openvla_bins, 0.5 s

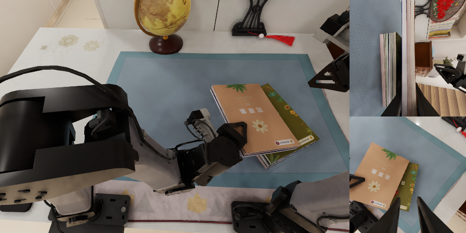R 347 -91 455, -31 14 94, 80 -49 34, 34. L 175 31 501, 68 -48 56, 21 -61 -77, 18. Camera 548, -2 -51 -86

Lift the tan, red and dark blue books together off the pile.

128 128 128 128 128 128 95 128 123 122 131 133 123 0
